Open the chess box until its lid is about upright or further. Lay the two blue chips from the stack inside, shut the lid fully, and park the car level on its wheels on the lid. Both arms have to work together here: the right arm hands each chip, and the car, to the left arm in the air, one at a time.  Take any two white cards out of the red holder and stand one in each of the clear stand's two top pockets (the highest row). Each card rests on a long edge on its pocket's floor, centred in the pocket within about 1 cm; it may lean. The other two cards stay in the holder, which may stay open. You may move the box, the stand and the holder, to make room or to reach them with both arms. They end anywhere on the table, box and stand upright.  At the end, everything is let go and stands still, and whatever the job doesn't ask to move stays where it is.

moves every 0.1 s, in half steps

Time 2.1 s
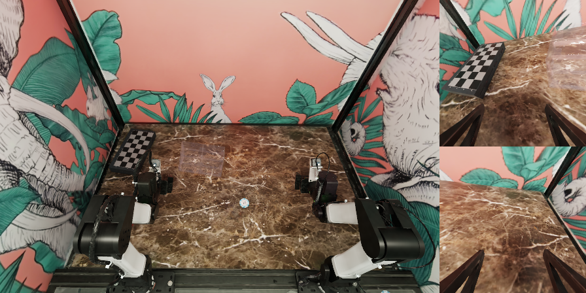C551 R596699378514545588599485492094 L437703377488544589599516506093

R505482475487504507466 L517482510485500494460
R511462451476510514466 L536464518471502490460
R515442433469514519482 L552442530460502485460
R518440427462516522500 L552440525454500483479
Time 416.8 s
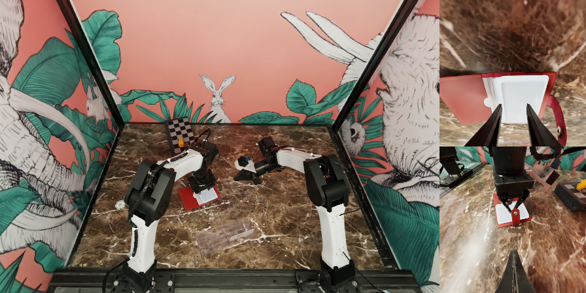C551 R520704371415550485482499598000 L486715365502600500589499545036

L493532484490500513492
L491532483490498513495
L488532481488498514500
L489524487491498511500
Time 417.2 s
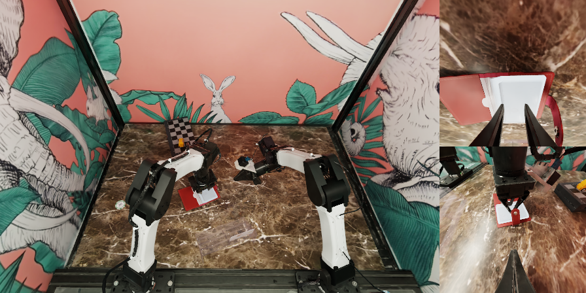C551 R520704371415550485482499598000 L487715365502600500589499545031

L493518492494498510500
L493518492494498510500
L492520491494498510500
L492520491494498510500
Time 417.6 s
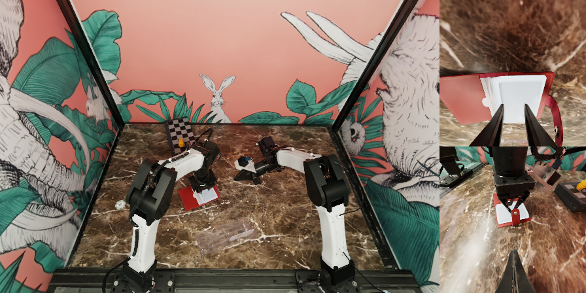C551 R520704371415550485482499598000 L487715365501600499589499545031

L493520492495498509500
L492520491495498509500
L492520491495498509500
L492520491495498509500
L492520491495498509500
L492520491495498509500
L492520491495498509500
L492520491495498509500
L492520491495498509500
L492520491495498509500
L492520491495498509500
L492520491495498509500
L482540471489498507500
L469560453484498507500
L462578437479498504500
L466574437478498506500
L465572439474500510500
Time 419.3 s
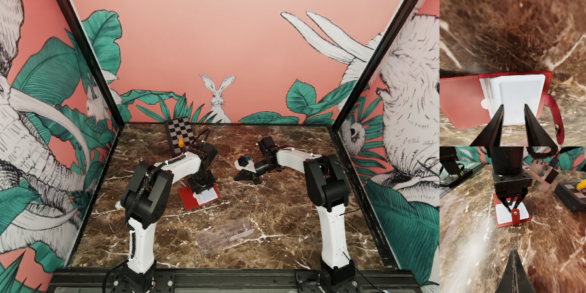C551 R520704371415550485482499598000 L486715365506600505589493545031

L465572439471500516500
L465572439469500515500
L466572437469500515500
L462572437469500515509
L459572435469500515509
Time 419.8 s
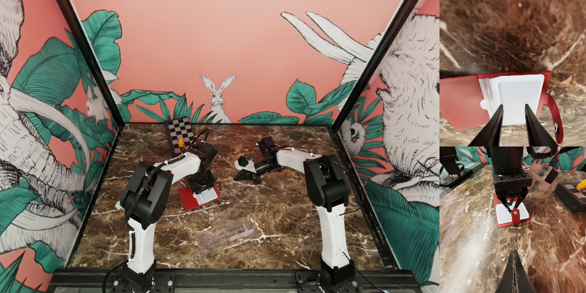C551 R520704371415550485482499598000 L487715365507600505589491545035

L457572434470500517507
L453572432469500519500
L453572432468500521500
L453572432466500520500
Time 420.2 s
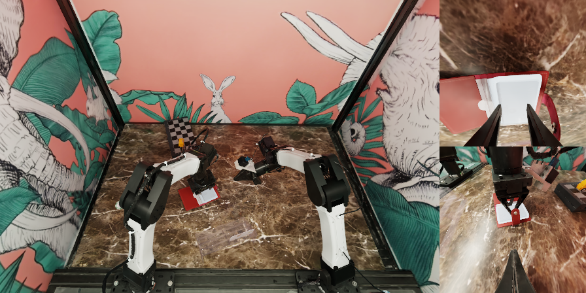C551 R520704371415550485482499598000 L487715365509599506589490545039

L470540460480500512500
L488508489494500503500
L487510486494500503500
L485514482491500504500
L485514482491500504500
L485514482491500504500
L485514482490500506500
L485514482490500506500
L485514482490500506500
L485514482490500506500
L485514482490500506500
L485514482490500506500
L485514482490500506500
L485514482490500506500
L485514482490500506500
L485514482490500506500
L485514482490500506500
L481532473484500512500
L475548463476500518500
L471564454469500526500
L465580444462500531500
L465578444467502530500
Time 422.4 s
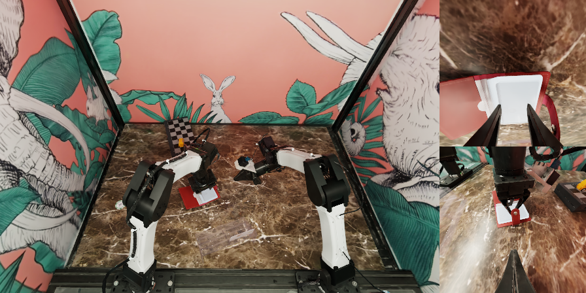C551 R520704371415550485482499598000 L487715366506600502589494545039

L463576444471500527500
L465574448474500522500
L465574448474500522500
L465574448476500523500
L465574448474500522500
L465574448474500522500
L465574448476500523507
L465574448476500523507
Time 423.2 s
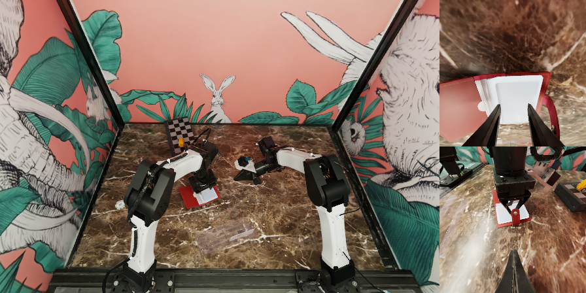C551 R520704371415550485482499598000 L487715366505600501589495545041

L465574448474500522500
L463574447474500522500
L464574445474500522500
L464574445474500522500
L464574445474500522500
L464574445474500522500
L478544467484500516500
L492516491495500509500
L490518490495500509500
L487520486492498509500
L487520486492500509500
L489522487492500509500
L490522485492500509500
L489520487492500509500
L490522485492500509500
L487522486492500509500
L489520487492500509500
L489522487492500509500
L490522485492500509500
L489520487492500509500
L489522487492500509500
L489520487492500509500
L490520485492500509500
L481546469484500516500
L474564456477500521500
L468578447470500524500
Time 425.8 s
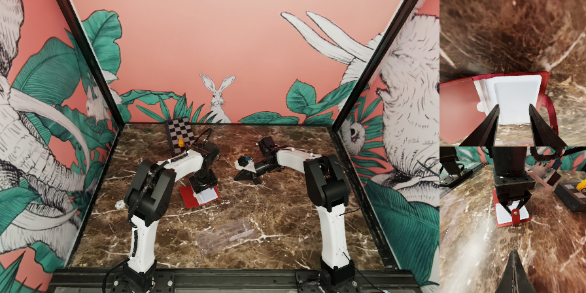C551 R520704371415550485482499598000 L488715366505600501589495545045

L465578448470498524500
L465576448473498524500
L467576449474498522500
L468574452476498523500
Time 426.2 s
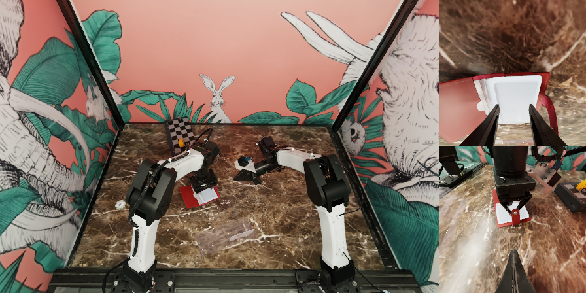C551 R520704371415550485482499598000 L488715366504600500589496545045

L468574452476498523500
L468574452476498523500
L467576449476498523500
L467576449476498523506
L468574452476498523506
L469574453477498521505
L471574454477500521500
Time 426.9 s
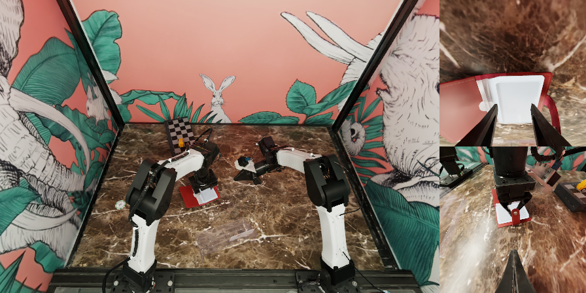C551 R520704371415550485482499598000 L487715365503600500589498545051

L471574454475500520500
L473574455476498518500
L472576452475500520500
L470578451475500520500
L485546473486498513500
L497518494496498507500
L495520493496498507500
L495522493496498507500
L495522493496498507500
L495522493496498507500
L495522493496498507500
L495522493496498507500
L495522493496498507500
L495522493496498507500
L495522493496498507500
L495522493496498507500
L495522493496498507500
L495522493496498507500
L495522493496498507500
L495522493496498507500
L495522493496498507500
L492526486493498512500
L489530482488500516500
L488530481488500516500
L489530482488498516500
L489532482490498513500
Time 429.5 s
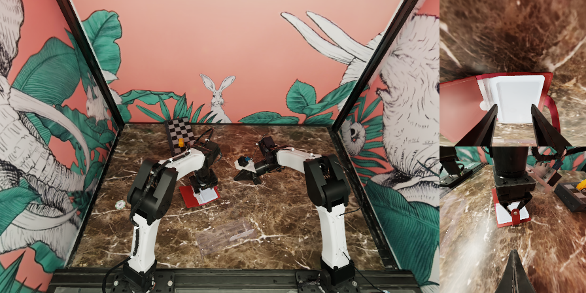C551 R520704371415550485482499598000 L487715366501600499589500545051

L494532483490498513490
L497532485490498513490
L495532484489498512494
L490532481489498512500
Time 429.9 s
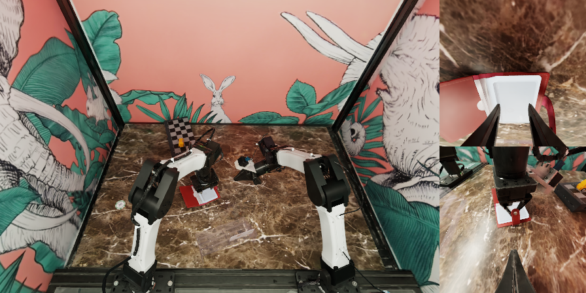C551 R520704371415550485482499598000 L488715366500600499589500545043

L492526486491498511500
L494518490495498509500
L494518490495498509500
L494520490495498509500
L494520490495498509500
L494520490495498509500
L494520490495498509500
L494520490495498509500
L494520490495498509500
L494520490495498509500
L494520490495498509500
L494520490495498509500
L494520490495498509500
L494520490495498509500
L494520490495498509500
L494520490495498509500
L494520490495498509500
L487536479495498502500
L478552465494498494500
L480552466491498495500
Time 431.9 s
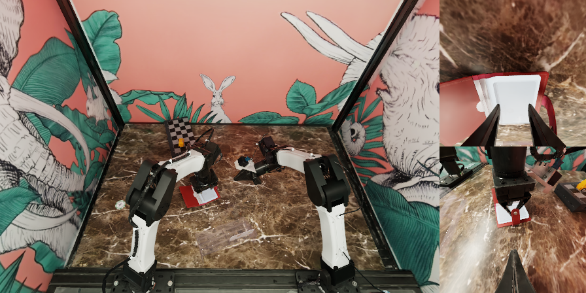C551 R520704371415550485482499598000 L488715366504600504589495545042

L485548469488500498500
L483548465481500505500
L483548465481500505500
L470546460480500512500
L458544453478498515500
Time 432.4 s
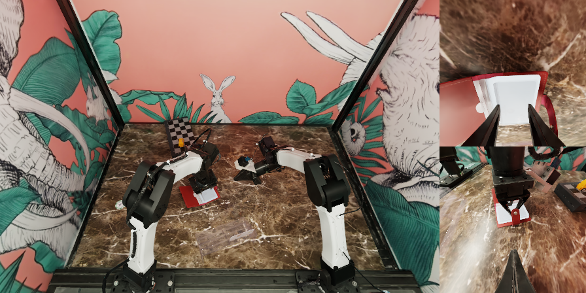C551 R520704371415550485482499598000 L488715366506600505589493545042

L444540448475498520500
L431536443475496525500
L433538444472496525500
L435538445473496524500
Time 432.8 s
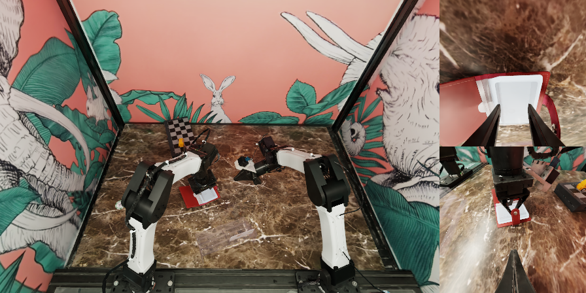C551 R520704371415550485482499598000 L487715365506600505589492546042

L437538444473498524500
L440538443475498525500
L451534452478500519500
L461530460481500517500
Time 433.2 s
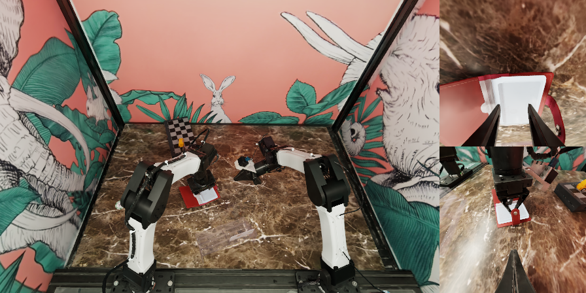C551 R520704371415550485482499598000 L486715365506600504588493546042

L470526464483500513500
L474524469484500512500
L479522472486500508500
L483522477489502507500
L488520480490502506500
L492518482491502504500
L494516485492502502500
L493516484492502502500
L493516484492502502500
L493516484492502502500
L493516484492502502500
L494516485492502502500
L494516485494502503500
L494516485494502503500
L493518484492502502500
L493516484492502502500
L494516485494502503500
L493518484493502505500
L493518484493502505500
L493516484494502503500
L493518484494502503500
L493518484493502505500
L485524478483502518500
L477530471474502529500
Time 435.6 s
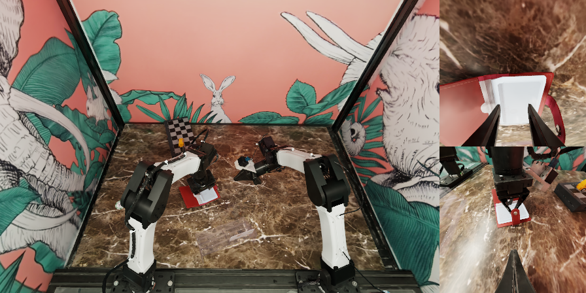C551 R520704371415550485482499598000 L486715365506600504588493546042

L476530470473502531500
L472532473480500528500
L473532471485500522500
L475532472486500520500
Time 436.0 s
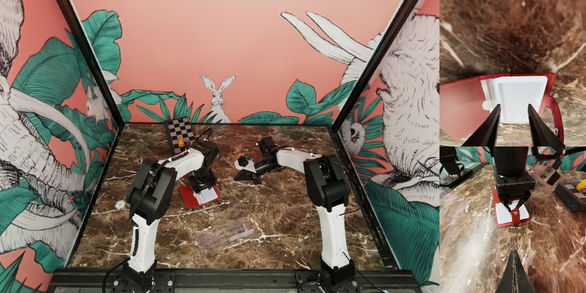C551 R520704371415550485482499598000 L486715365501600499589500545042

L475534472487500518500
L481532478488500516492
L486532480489500515492
L489532482489498515495
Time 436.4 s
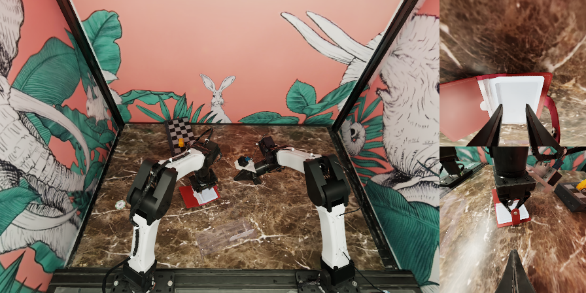C551 R520704371415550485482499598000 L487715366501600500589499545035

L492532482489498512500
L489532482489498512500
L489532482489498512500
L491524488491498511500
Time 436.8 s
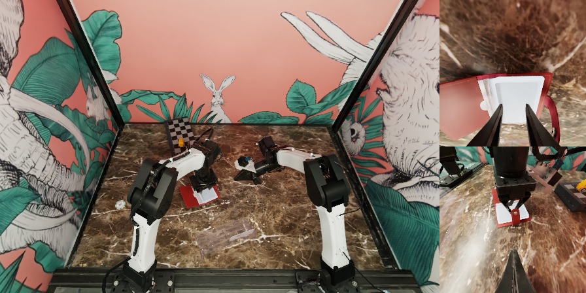C551 R520704371415550485482499598000 L487715366500600499589500545035

L493518492495498509500
L493518492495498509500
L493518492495498509500
L493518492495498509500
L493518492495498509500
L493520492495498509500
L493518492495498509500
L493518492495498509500
L493520492495498509500
L493520492495498509500
L493518492495498509500
L493518492495498509500
L493520492495498509500
L493518492495498509500
L493518492495498509500
L493518492495498509500
L485536478496498500500
L478552465496498491500
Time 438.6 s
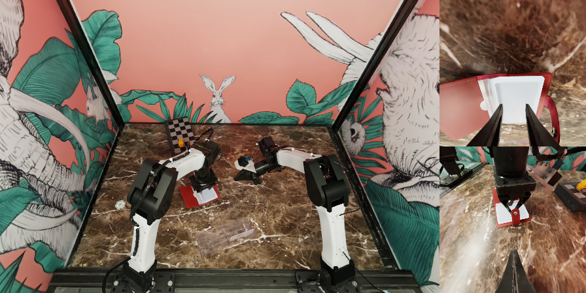C551 R520704371415550485482499598000 L487715366502600501589498545035

L481552464495498493500
L484546468489500496500
L483548465481500505500
L483548465480500507500
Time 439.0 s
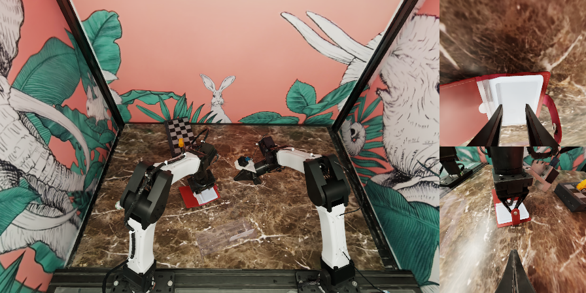C551 R520704371415550485482499598000 L487715366507600505589491545034

L469546457480500512500
L456544452477498517500
L443540447475498520500
L432538441472496525500
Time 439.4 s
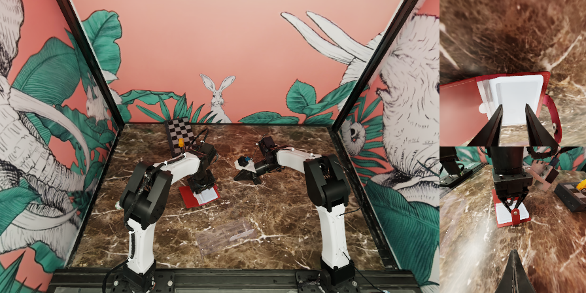C551 R520704371415550485482499598000 L487715365508600506589490545034

L432538441472496525500
L434538442472498525500
L436538443472498525500
L436538443474498526500
L448534450477498521500
L456530457479498518500
L462528462482500515500
L467526465484500512500
L471524470485500510500
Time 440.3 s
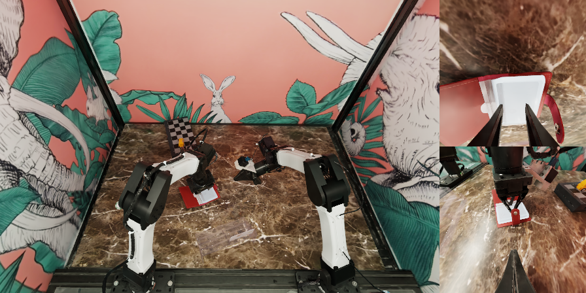C551 R520704371415550485482499598000 L486715365508600506588490546034

L476522473486500508500
L480520475489500507500
L484520479490500506500
L486518480491500504500
L486518480491500504500
L486518480491500504500
L486518480491500504500
L486518480491500504500
L486518480491500504500
L486518480491500504500
L486518480491500504500
L486518480491500504500
L486518480491500504500
L486518480490502506500
L486518480490502506500
L486518480490500506500
L486518480490500506500
L486518480490500506500
L486518480491500504500
L484488484491502504500
L485458487493502505500
L485456487493502505500
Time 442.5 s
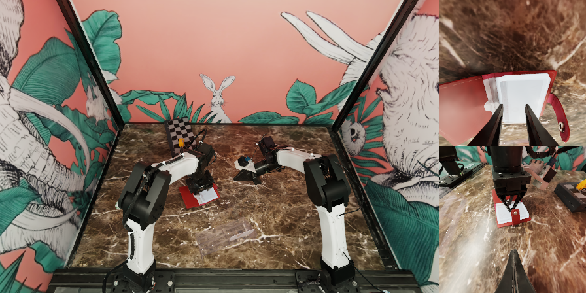C551 R520704371415550485482499598000 L485715364508600504589491546034

L483442493501508503540
L487428507513514498540
L491430511525528493540
L494436515533538491520
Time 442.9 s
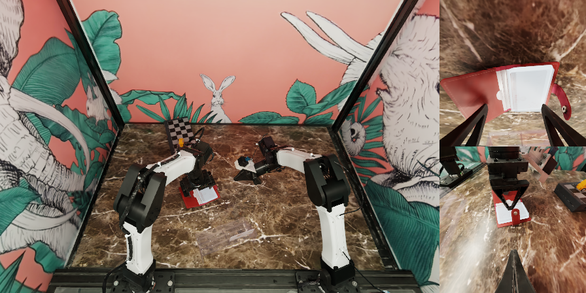C551 R520704371415550485482499598000 L482710362506600503592493539087

L498452512535546490511
L501464519536550488500
L504466525539552488500
L507462529543552485500
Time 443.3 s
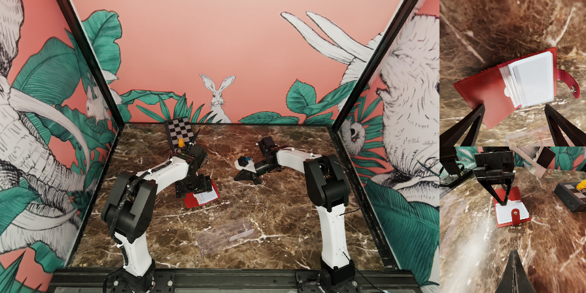C551 R520704371415550485482499598000 L479710359509599510598489517092

L513458530545554482500
L515456531545554482500
L516456532546556480500
L517456530546556480500
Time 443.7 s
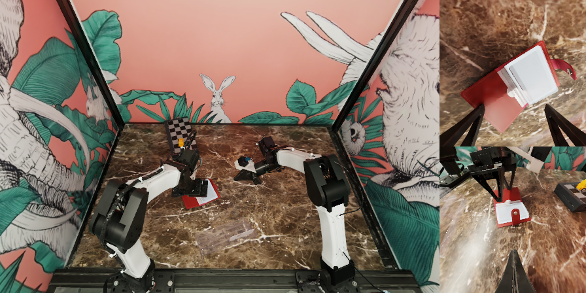C551 R520704371415550485482499598000 L477709359516597519599485495092

L517456530546558480500
L520454530546558480500
L522454531546558480500
L523454529548558481500
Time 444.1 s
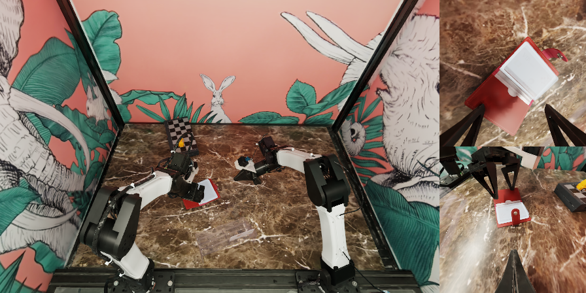C551 R520704371415550485482499598000 L475710358526593525593482469092

R484502491499492502500 L523452529549560479500
R467504481498484503500 L521452528549560479500
R454504476499478506500 L523450529549560479500
R444510466496474507500 L524450527549560479500
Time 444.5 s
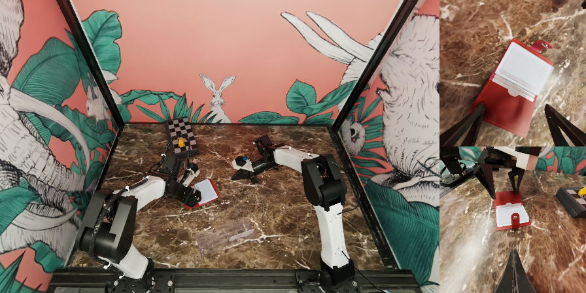C551 R517703372415550483478496598000 L474710358538588529582483446092

R441514458493472508500 L526450526549560479500
R446512458492472509500 L526450524551562478500
R450512463492476509500 L526452524551562478500
R453512462492480507500 L525456521549562479500
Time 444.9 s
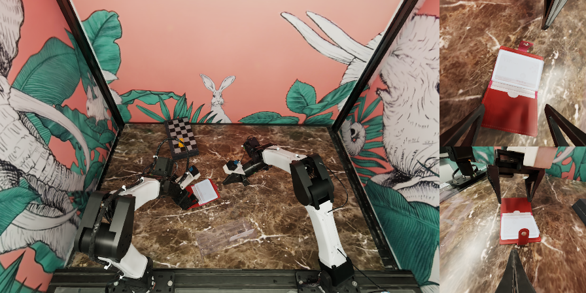C551 R508705366417547470464496593000 L474709359551580530562489423092

R458514465493486505500 L528470520548548472500
R461512471494492503500 L530488519542534466500
R470512481494496503500 L530492517535524467500
R476512489494498503500 L533482528534516469500
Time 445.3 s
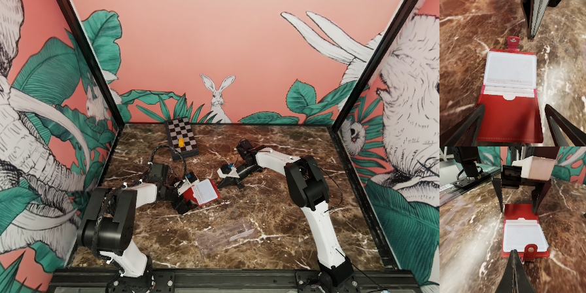C551 R503705363418546466460496591000 L474713357562573529551491415092

R483514490494500503500 L532468537535512471500
R484516488493500501500 L530468536531510474500
R483518486493500501500 L527470534525508475500
R484518484493500501500 L526474531523506476500
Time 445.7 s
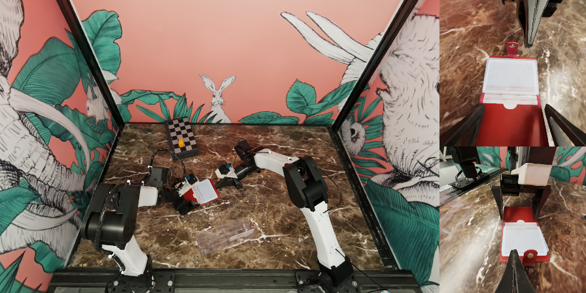C551 R500705362418546466460496592000 L476715359568565533548494413092

R484518484493500501500 L525476528523506476500
R486514488493500501500 L523472524519504479500
R491510492 L518472521514504483500
R493510492 L515470518512504486500
